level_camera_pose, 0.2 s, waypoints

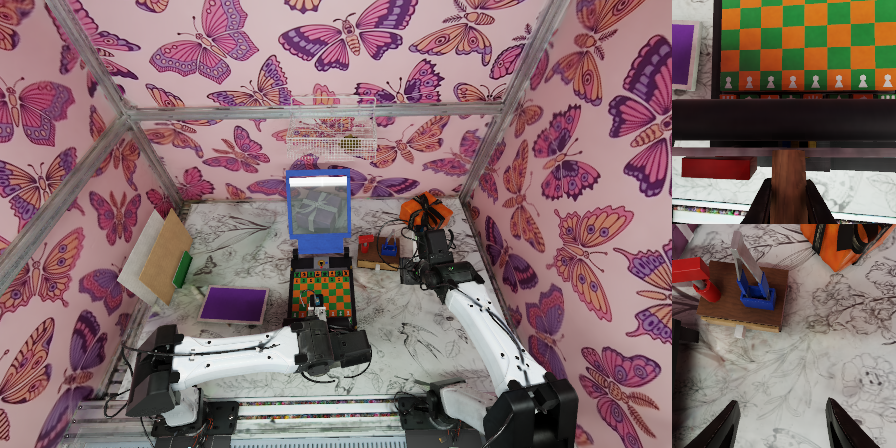R 212 711 413, -1 82 57, 100 0 2, 60. L -53 751 231, -8 89 45, 100 7 5, 22. Camera 888, 0 78 63, 100 1 0
R553678353499582557600500502060 L487688308492589545600507505022

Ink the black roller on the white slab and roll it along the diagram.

L490685310497586550600500506011
